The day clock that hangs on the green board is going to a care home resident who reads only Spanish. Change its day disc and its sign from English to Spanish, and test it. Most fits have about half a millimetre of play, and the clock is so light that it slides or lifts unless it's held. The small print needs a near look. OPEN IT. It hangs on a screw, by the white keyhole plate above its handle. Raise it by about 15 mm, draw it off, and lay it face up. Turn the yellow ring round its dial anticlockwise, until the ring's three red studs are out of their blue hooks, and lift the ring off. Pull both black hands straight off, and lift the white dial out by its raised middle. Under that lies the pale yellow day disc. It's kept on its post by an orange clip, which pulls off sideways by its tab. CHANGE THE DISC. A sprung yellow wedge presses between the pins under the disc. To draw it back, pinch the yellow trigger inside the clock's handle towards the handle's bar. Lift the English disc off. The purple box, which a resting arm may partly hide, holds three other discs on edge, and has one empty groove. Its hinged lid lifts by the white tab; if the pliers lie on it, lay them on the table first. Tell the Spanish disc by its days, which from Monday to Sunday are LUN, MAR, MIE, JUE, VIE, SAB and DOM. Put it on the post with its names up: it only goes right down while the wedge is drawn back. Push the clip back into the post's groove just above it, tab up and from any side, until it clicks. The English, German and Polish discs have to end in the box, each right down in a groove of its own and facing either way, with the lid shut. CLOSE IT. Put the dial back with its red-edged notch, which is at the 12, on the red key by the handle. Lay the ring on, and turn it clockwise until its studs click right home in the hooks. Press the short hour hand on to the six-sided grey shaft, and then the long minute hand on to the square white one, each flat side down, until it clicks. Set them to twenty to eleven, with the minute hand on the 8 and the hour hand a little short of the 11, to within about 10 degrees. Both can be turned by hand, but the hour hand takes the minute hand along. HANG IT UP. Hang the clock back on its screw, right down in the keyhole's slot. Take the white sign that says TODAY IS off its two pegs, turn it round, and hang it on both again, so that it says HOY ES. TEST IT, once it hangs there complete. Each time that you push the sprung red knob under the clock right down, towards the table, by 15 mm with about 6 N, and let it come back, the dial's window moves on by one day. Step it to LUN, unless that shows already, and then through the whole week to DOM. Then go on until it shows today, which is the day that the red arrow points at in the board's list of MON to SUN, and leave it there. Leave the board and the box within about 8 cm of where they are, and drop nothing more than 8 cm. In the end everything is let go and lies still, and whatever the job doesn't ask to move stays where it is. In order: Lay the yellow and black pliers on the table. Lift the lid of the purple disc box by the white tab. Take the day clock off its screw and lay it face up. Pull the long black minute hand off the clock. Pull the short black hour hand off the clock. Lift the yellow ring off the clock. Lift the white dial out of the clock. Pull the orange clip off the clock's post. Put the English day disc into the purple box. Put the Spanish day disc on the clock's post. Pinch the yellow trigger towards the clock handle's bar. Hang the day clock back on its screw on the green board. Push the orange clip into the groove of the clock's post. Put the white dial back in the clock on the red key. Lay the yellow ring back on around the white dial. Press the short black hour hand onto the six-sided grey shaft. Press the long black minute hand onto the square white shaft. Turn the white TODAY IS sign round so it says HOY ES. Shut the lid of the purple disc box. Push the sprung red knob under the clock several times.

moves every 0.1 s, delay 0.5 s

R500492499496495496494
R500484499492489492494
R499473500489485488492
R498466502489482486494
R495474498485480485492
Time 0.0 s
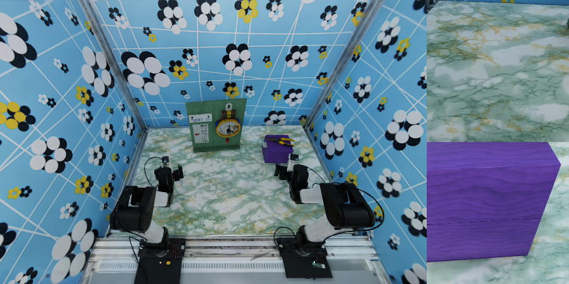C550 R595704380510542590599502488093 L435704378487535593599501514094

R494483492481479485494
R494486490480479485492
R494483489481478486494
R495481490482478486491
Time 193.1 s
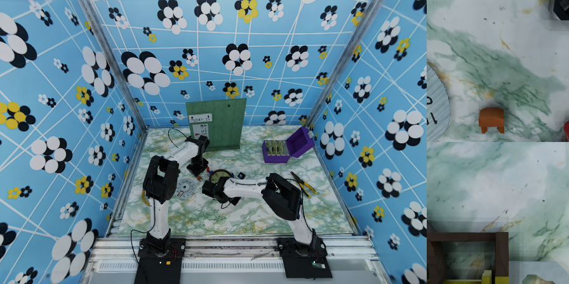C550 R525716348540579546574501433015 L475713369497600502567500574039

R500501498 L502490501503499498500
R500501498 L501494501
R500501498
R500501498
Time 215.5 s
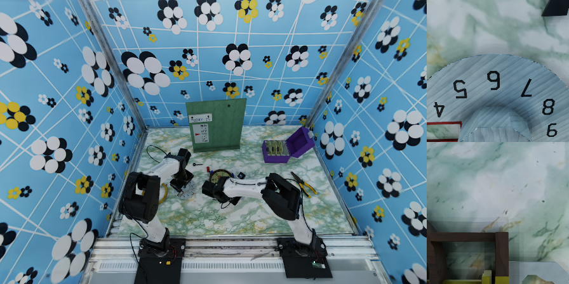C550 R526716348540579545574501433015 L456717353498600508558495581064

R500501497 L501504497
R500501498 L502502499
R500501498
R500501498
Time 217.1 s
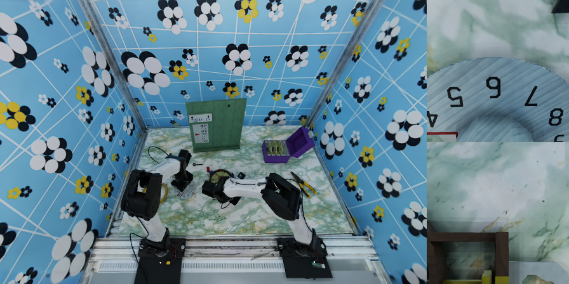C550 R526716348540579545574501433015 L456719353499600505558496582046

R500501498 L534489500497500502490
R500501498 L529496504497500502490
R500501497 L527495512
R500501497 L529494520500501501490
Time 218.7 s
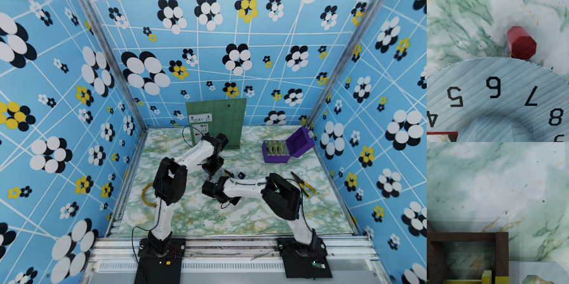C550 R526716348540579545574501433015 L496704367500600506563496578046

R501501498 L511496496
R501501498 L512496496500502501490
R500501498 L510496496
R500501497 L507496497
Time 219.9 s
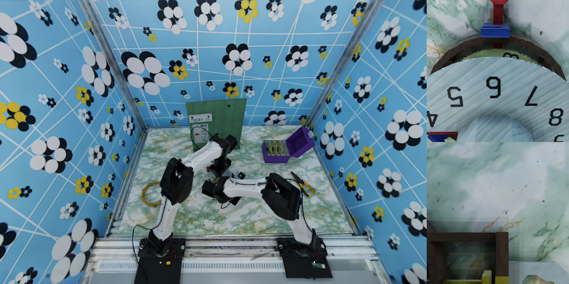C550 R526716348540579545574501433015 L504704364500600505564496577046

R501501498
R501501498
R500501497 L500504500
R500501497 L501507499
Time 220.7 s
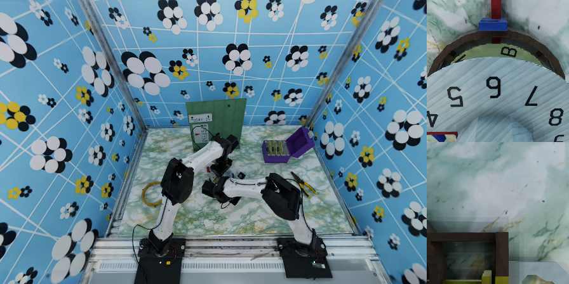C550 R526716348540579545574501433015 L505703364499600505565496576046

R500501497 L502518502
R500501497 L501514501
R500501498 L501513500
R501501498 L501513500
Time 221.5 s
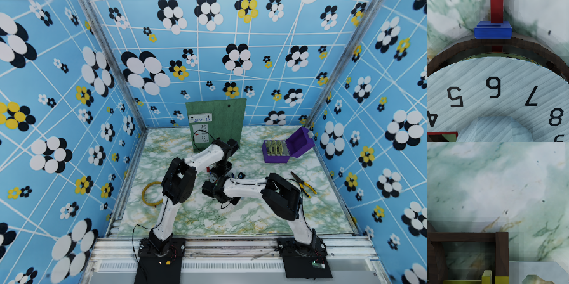C550 R526716348540579545574501433015 L505710364499600505565497576046

R501501498 L500512499
R500501498 L500509499
R500501497 L500507499
R500501497 L500507499
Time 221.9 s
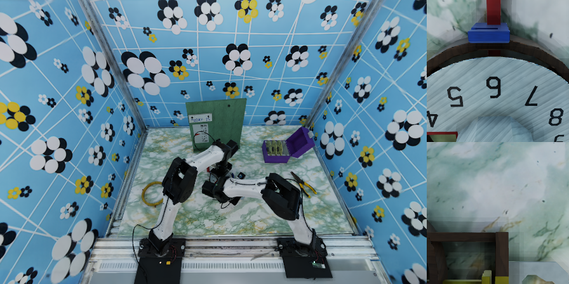C550 R526716348540579545574501433015 L506713364499600505565497576046

R500501498 L499507498
R501501498 L499507498
R500501498 L499505498
R500501497 L500503499
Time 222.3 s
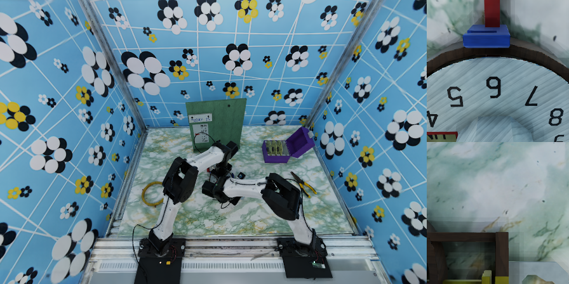C550 R526716348540579545574501433015 L506714364499600505565496576046

R500501497
R500501497
R501501498 L499500500
R501501498 L499499500
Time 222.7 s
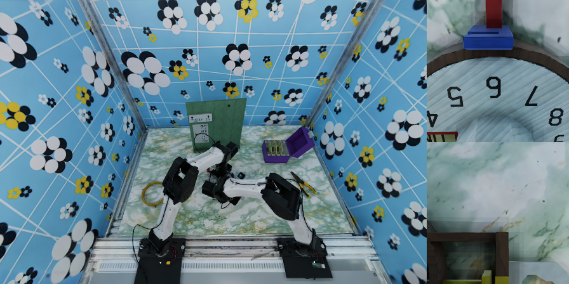C550 R525716348540579545574501433015 L506716364499600505565496576046

R500501498 L500499500500500500518
R500501498 L500499500500500500518
R500501498 L499499500500500500516
R500501498
R500501498
R500501498
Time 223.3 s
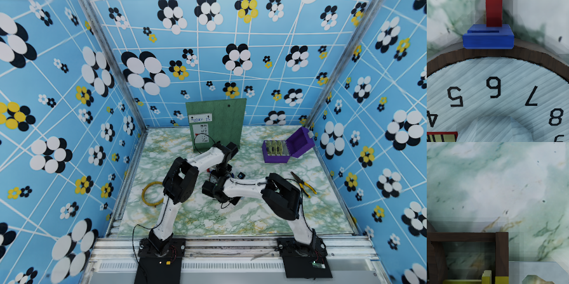C550 R525716348540579545574501433015 L506716364499600505565496576046

R500501498 L492486499500501500500
R500501498 L484473498500503500500
R500501498 L482468498500503499500
R500501498 L471466502501505499500
R500501498 L462468507502507499500
R500501498 L455474508501509499500
R500501498 L466481505500508500500
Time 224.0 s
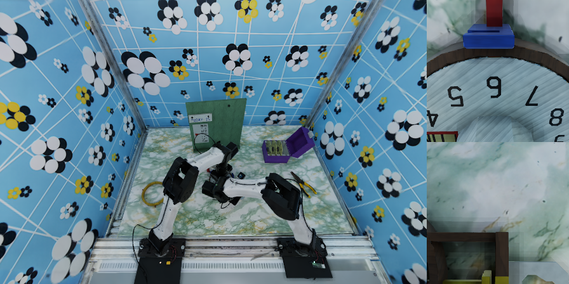C550 R525716348540579546574501433015 L505716363499600505565497576062

R500501497 L471486495500509500500
R500501498 L473488485501510499500
R500501498 L469488479501510499500
R500501498 L468486484503509497500
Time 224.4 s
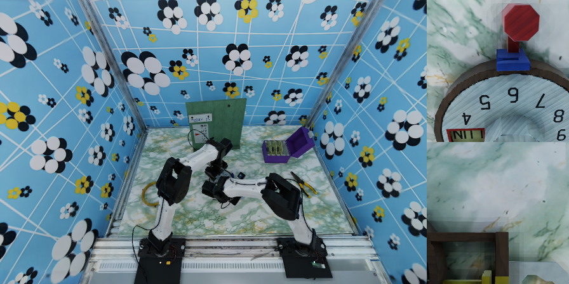C550 R525716348540579546574501433015 L497709365499600506567496574062

R500501497 L465487490504509497492
R500501497 L462492490504510497492
R500501498 L461494490504511497495
R500501498 L472493495504510497500
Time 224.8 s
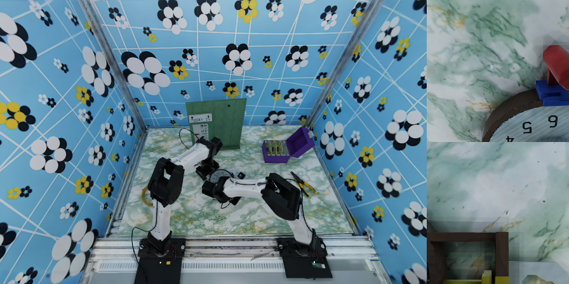C550 R525716348540579546574501433015 L488709364497600503571500571062

R500501498 L473493498504511497495
R500501498 L470494499504511497495
R500501498 L461495496504512498500
R500501497 L471494498504509498500
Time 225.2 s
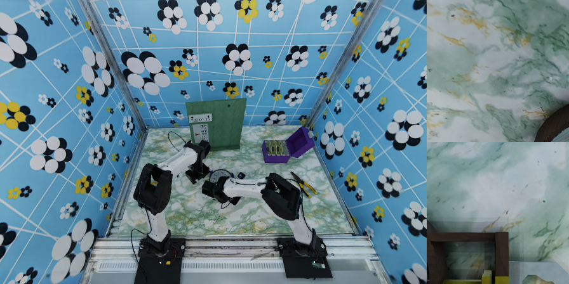C550 R525716348540579546574501433015 L474708356498600502575500566055

R500501498 L473493499504511498495
R500501498 L470495498504512498495
R500501498 L462496495503512498500
R500501497 L471495497503510498500
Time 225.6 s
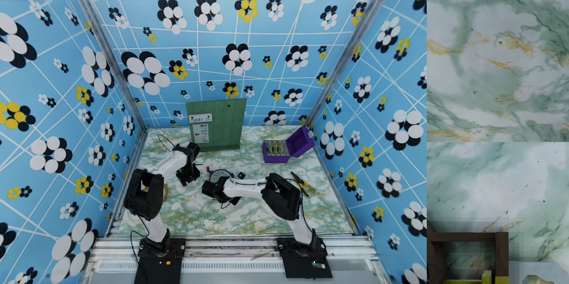C550 R525716348540579546574501433015 L465708354498600503579500561051

R500501498 L473495498504511498495
R500501497 L470496497504512499495
R500501498 L462497495504512499500
R500501498 L471495498504510499500
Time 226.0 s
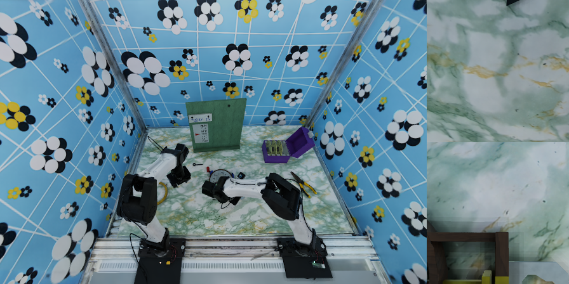C550 R525716348540579546574501433015 L451708352499600503583499556046

R500501498 L472495499504512499495
R500501498 L469496498504513499495
R500501498 L461497495504513499500
R500501497 L471496497504510499500
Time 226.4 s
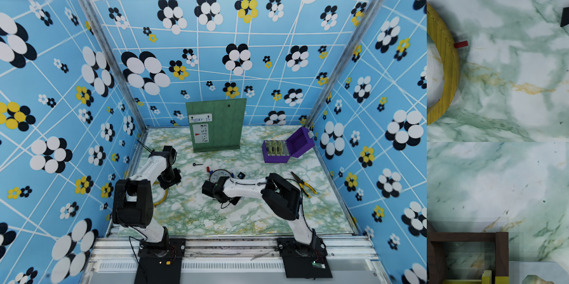C550 R525716348540579546574501433015 L442709350499600503586499551042

R500501497 L472495498504512499495
R500501497 L469496498504513499495
R500501498 L463496497504513499500
R501501498 L471496499504511500500
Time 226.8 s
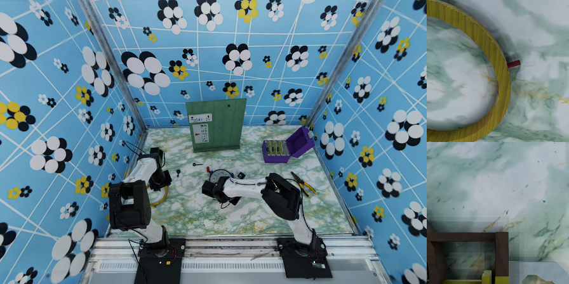C550 R525716348540579546574501433015 L429710347500600503589499546038

R501501498 L477497502504511500495
R500501497 L479498504504511500495
R500501497 L478498504503509500500
R500501497 L479497505504507500500
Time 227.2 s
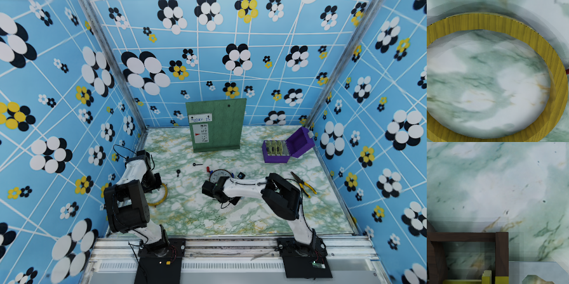C550 R525716348540579546574501433015 L418710344500600502592499540034

R501501498 L482495507504507500500
R501501498 L484494509505506501500
R500501497 L485494509505506501500
R500501497 L486494508505505501500
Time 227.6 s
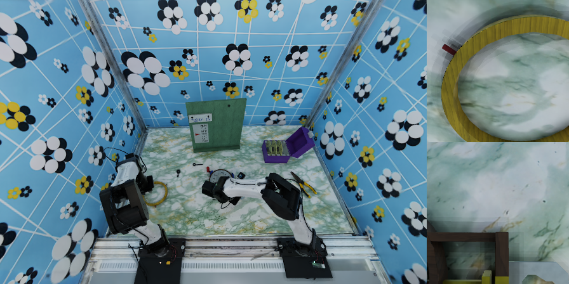C550 R525716348540579546574501433015 L411710341501600502594499534029

R500501497 L486494508504504501500
R501501498 L485494509504504501500
R501501498 L488494509504504501500
R500501498 L491494509504503501500
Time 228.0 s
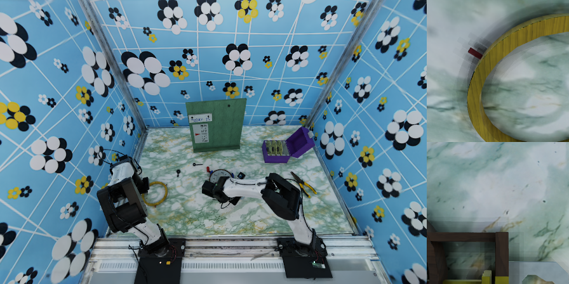C550 R525716348540579546574501433015 L406711340502600501595498530029

R500501497 L494493509504502501500
R500501497 L494493509504502501500
R500501498 L494493509504502501500
R501501498 L494494509504502501500
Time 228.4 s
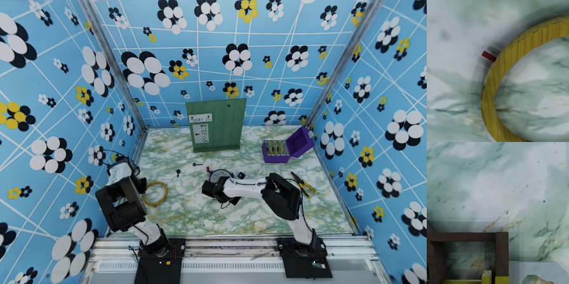C550 R525716348540579546574501433015 L404711340502600501596498528029

R500501498 L495495507504501501500
R500501497 L498497504
R500501497 L500498503
R500501498 L501499503
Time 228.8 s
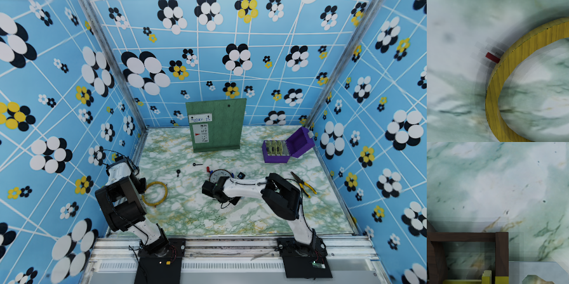C550 R525716348540579546574501433015 L403711340502600501596498527029

R501501498 L500499502
R501501498 L500499502
R500501497
R500501497
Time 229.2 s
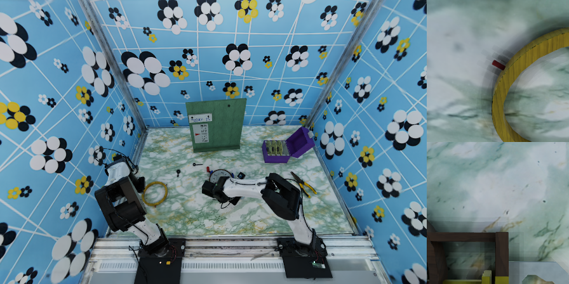C550 R525716348540579546574501433015 L401710341501600504597499526029

R500501497
R501501498 L500508500
R501501498 L500515500
R500501497 L501520499
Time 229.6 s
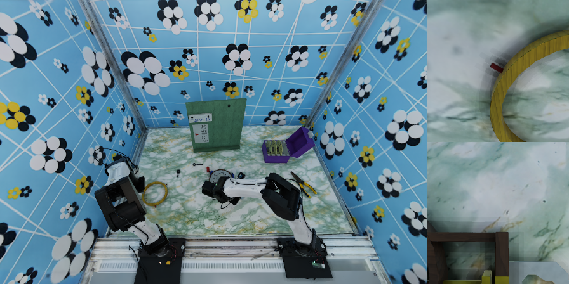C550 R525716348540579546574501433015 L401710342501600505597498525029

R500501497 L503524496
R500501497 L503522495497499498500
R501501498 L503519495497499498500
R501501498 L503518495
R501501497 L504518494
R500501497 L504519493497499498500
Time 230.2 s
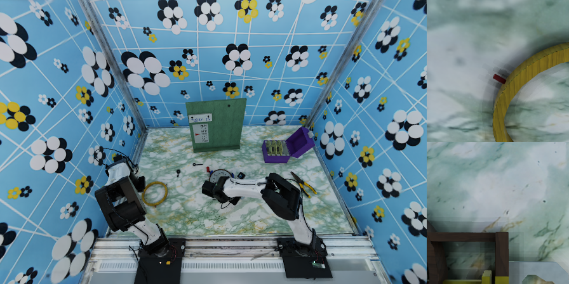C550 R525716349540579546574501433015 L401712343499600507597499525029

R500501497 L504519493497499498500
R501501497 L505517493497499498500
R501501498 L505514493497499498500
R501501498 L504511493498499499500
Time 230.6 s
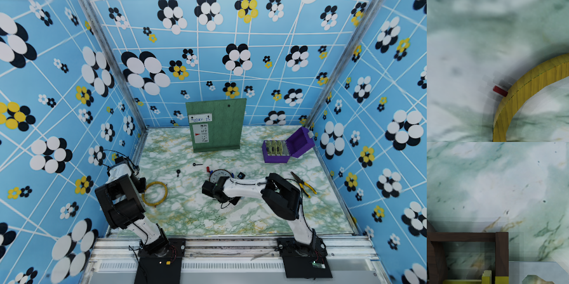C550 R525716349540579546574501433015 L400715344500600507597499525029

R500501497 L505510493497499498500
R500501497 L505510492497499498500
R501501497 L504507493497499498500
R501501498 L503505495
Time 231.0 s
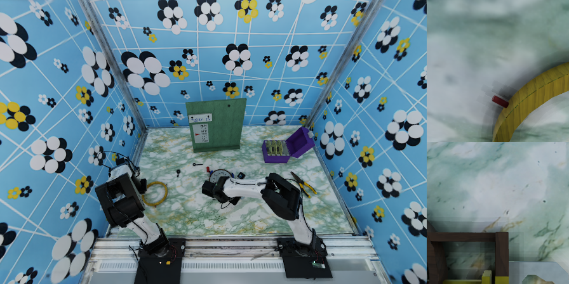C550 R525716349540579546574501433015 L400718344500600507597499525029

R501501498 L502502498
R500501497 L501501499
R500501497
R500501497
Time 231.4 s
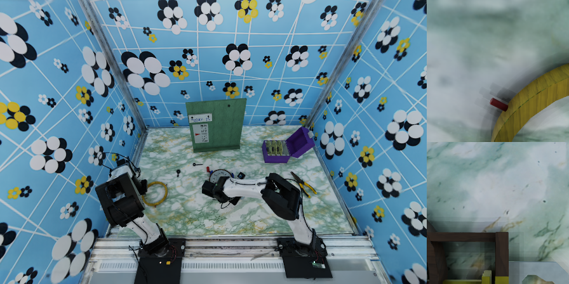C550 R525716349540579546574501433015 L401719343500600506597498525029

R501501498
R501501498 L501500499500500500471
R501501497 L501500499500500500471
R500501497 L500500499500500500490
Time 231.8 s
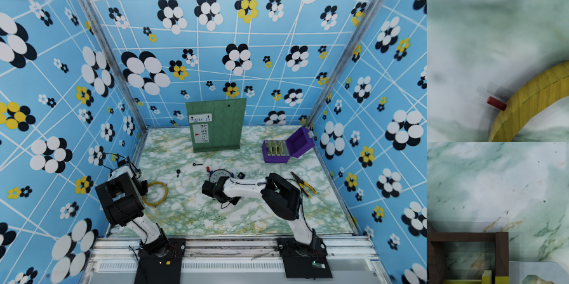C550 R525716349540579546574501433015 L401721342501600505597498526029

R501501497 L500500500500500500492
R501501497 L500500499500500500492
R501501497 L500500500500501500492
R501501497 L509482502
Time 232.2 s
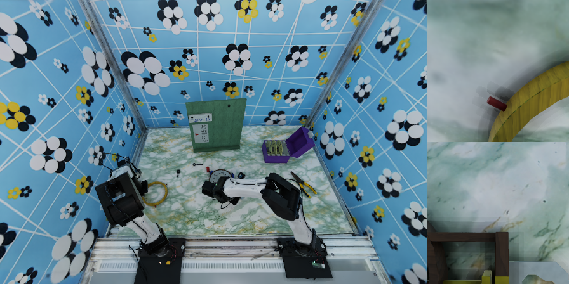C550 R525716349540579546574501433015 L401721342501600505596498526010

R500501497 L517465504
R501501497 L527458508
R501501497 L533456513503501501492
R501501497 L536463512
R500501497 L539472509501499499492
R501501497 L540477511
R501501497 L540478513502498499492
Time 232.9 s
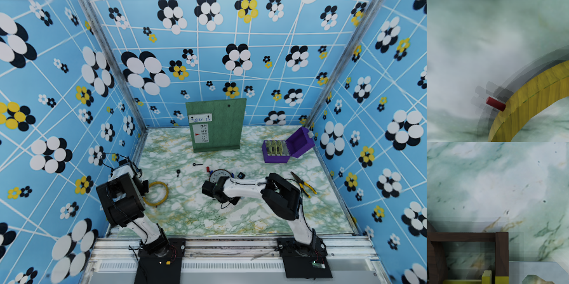C550 R525716349540579546574501433015 L403719342502600503596497526009

R501501497 L540482514503498499492
R501501497 L541484515504497499492
R501501497 L542486516504497499492
R500501497 L528487514504497499492
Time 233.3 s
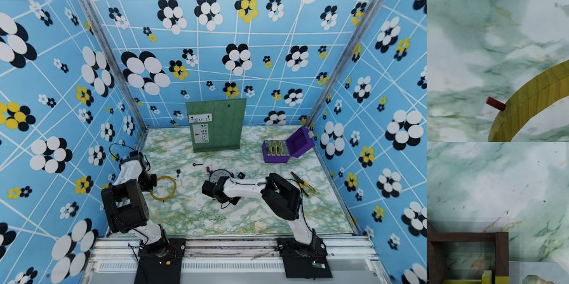C550 R525716349540579546574501433015 L417709346502600504598497522009

R500501497 L528487515504497499492
R501501497 L531490515503497499492
R501501498 L540491517503498499492
R501501498 L530493514
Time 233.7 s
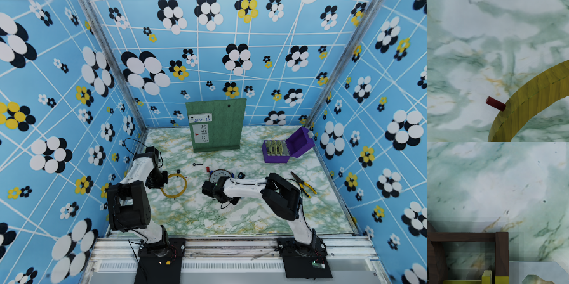C550 R525716349540579546574501433015 L431707348503600503598496520009

R501501497 L529493515502498499492
R500501497 L531493517503497499492
R501501497 L540492520503499499492
R501501497 L531493515503499499492
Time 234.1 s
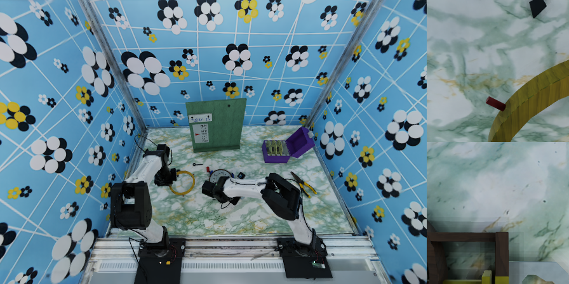C550 R525716349540579546574501433015 L441706351505600505598494519009

R501501497 L530493515503498499492
R500501497 L533492516503498499492
R500501497 L541492519503499499492
R501501497 L532493515503499499492
